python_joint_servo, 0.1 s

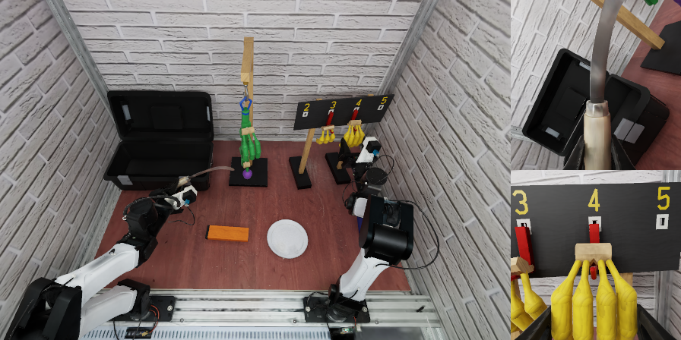R joints -18 103 47 74 -23 10, 484 -393 283, 96 10 28, 11 -99 -4, 74. L joints -15 61 18 37 0 60, 344 214 208, 96 -26 -11, -22 -48 -85, 22. Camera -140 -39 904, 62 -1 -79, 0 -100 1
right.servo_j([-0.306, 1.795, 0.824, 1.288, -0.396, 0.168])
right.gripper.move(0.074)
left.servo_j([-0.257, 1.057, 0.319, 0.645, 0.000, 1.039])
left.gripper.move(0.022)

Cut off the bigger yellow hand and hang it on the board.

right.servo_j([-0.307, 1.829, 0.826, 1.317, -0.397, 0.153])
right.gripper.move(0.070)
left.gripper.move(0.000)
